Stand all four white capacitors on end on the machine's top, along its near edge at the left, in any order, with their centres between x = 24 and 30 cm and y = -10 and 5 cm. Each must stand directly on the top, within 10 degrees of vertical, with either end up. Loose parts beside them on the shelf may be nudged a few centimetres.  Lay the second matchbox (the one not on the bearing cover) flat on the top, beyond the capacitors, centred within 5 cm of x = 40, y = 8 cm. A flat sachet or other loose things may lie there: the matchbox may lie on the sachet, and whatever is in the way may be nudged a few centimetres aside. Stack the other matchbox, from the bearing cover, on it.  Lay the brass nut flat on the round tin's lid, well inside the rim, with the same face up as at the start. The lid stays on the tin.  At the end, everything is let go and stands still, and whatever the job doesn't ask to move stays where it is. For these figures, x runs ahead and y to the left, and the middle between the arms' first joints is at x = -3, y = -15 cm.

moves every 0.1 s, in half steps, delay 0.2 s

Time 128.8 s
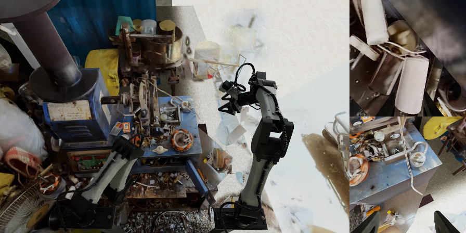C555 R551694409428565527535500594067 L413796342461580545555482581032

L471490467491496513490
L475488470491496513490
L475488470491498513490
L474488472491498513490
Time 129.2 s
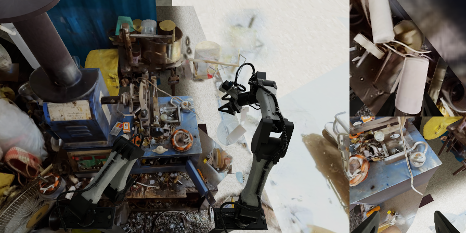C555 R551694409428565527535500594067 L412796341460581543554482582032

L474488474493498511490
L474488474493498511490
L474488474493498511490
L474490474493498511490
L476490476493498511490
L478490478493498511490
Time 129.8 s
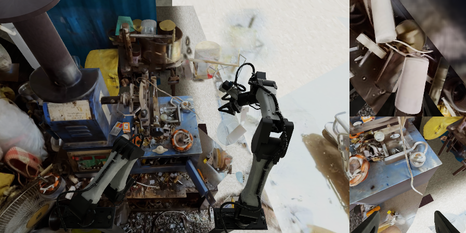C555 R551694409428565527535500594067 L412796340459581543554484583032

L482492482495498510490
L482492482495498510490
L483492482495498510490
L483492482495498508490
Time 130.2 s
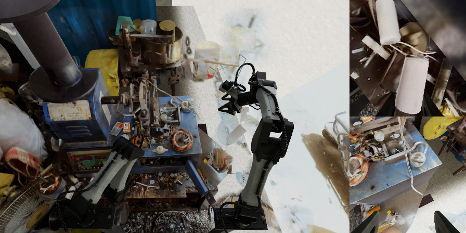C555 R551694409428565527535500594067 L411796339458580542554484583032

L483494482495500508490
L485494483495500508490
L485494485495500508490
L485494485495500508490
L485494485495500508490
L485494485495500508490
L485494485495500508490
L485494485495500508490
L489496487495500506490
L493498491
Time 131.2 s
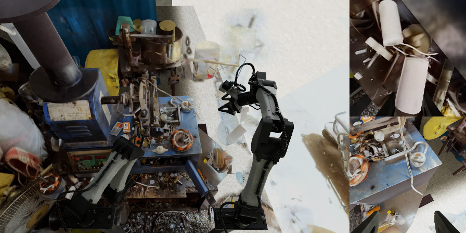C555 R551694409428565527535500594067 L410795338457580541554486583032

L497498494
L496498496
L496498496
L496498496
L496498496
L496498496
L498498496
L498500496
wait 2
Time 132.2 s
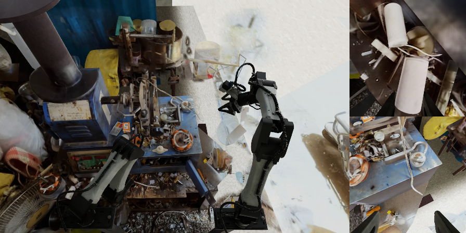C555 R551694409428565527535500594067 L409795337456580541554487583032

hold
L505492494498496502490
L509486489498490502490
L513468485495494506490
L510456481491498511490
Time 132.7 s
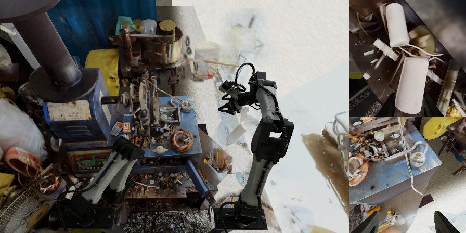C555 R551694409428565527535500594067 L410794337455580540553488584032

L498444478482510520490
L488438477475520528490
L482434478471528532490
L480432480469534535490
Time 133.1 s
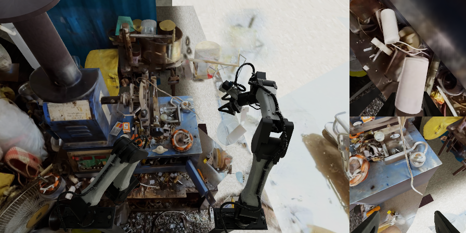C555 R551694409428565527535500594067 L415786337454579540557492582032

L481430484467540537490
L483432486467542537490
L483432488466544539490
L483432488466544539490
